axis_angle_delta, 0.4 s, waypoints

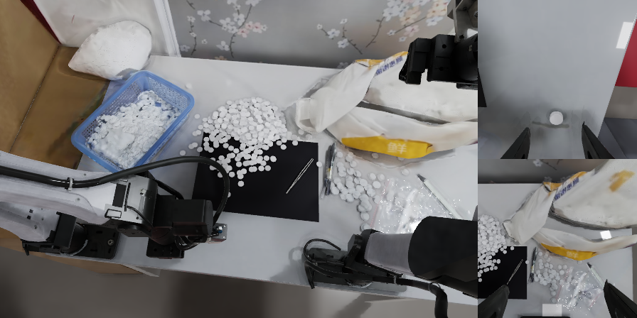R 277 -361 300, 46 1 -89, 0 -100 -1, 92. L 20 72 33, 1 -7 -100, -100 -7 0, 49. Camera -106 -81 704, 44 6 -90, 11 -99 -1

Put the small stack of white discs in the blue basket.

right position: 0.0 0.0 0.0
left position: 0.0 0.2 -2.0; rotation: 0.35 0.05 0.94 1.4; gripper: 4.8
